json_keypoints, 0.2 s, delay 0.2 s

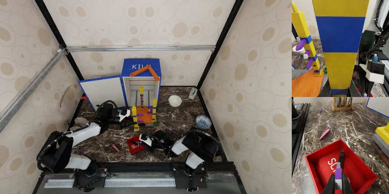R 153 -3 58, 20 88 -43, 97 -23 0, 9. L 237 31 210, -1 -99 -17, -100 1 -1, 22. Camera -145 -36 907, 64 0 -77, -1 -100 0
{"right": {"points": [128.4, -108.9, 109.7, 138.8, -0.2, 57.9, 167.2, -6.8, 58.0]}, "left": {"points": [238.1, 148.9, 230.3, 216.1, 30.8, 210.3, 258.0, 30.3, 210.6]}}

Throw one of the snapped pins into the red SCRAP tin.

{"right": {"points": [128.4, -106.0, 109.5, 144.5, 2.2, 59.2, 164.0, -2.5, 59.3]}, "left": {"points": [238.3, 148.9, 230.3, 227.2, 30.6, 210.4, 247.2, 30.4, 210.5]}}
